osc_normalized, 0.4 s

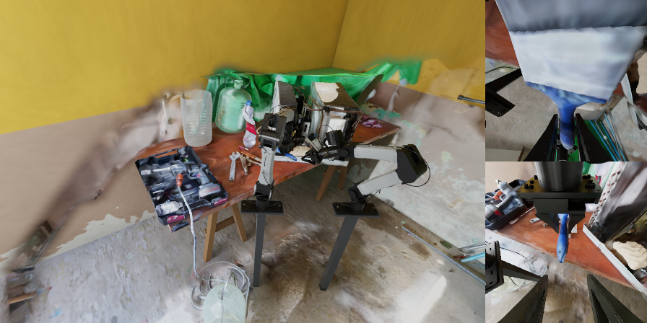R 217 -1 182, 47 72 -52, 84 -54 0, 57. L 274 103 162, 1 -2 -100, 80 -59 2, 26. Camera -818 308 874, 82 2 -58, 3 -100 1

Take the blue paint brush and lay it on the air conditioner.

[0.002, 0.000, 0.002, 0.000, 0.000, 0.000, -0.24, 0.011, -0.057, 0.017, -0.001, 0.001, 0.056, 1.00]
